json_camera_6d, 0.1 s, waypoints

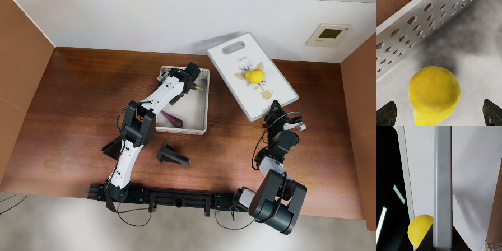R 340 -86 794, 11 -94 31, -2 31 95, 10. L -75 -155 990, -30 1 95, 66 -72 22, 73. Camera 945, 0 -33 -94
{"right": {"position": [0.340, -0.086, 0.794], "rotation": [0.993, 0.115, -0.017, -0.020, 0.314, 0.949], "gripper": 0.010}, "left": {"position": [-0.075, -0.155, 0.990], "rotation": [-0.684, -0.699, -0.212, 0.664, -0.716, 0.218], "gripper": 0.073}}

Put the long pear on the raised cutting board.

{"right": {"position": [0.340, -0.086, 0.794], "rotation": [0.994, 0.110, -0.014, -0.021, 0.312, 0.950], "gripper": 0.001}, "left": {"position": [-0.084, -0.145, 1.023], "rotation": [-0.665, -0.724, -0.186, 0.674, -0.688, 0.270], "gripper": 0.073}}
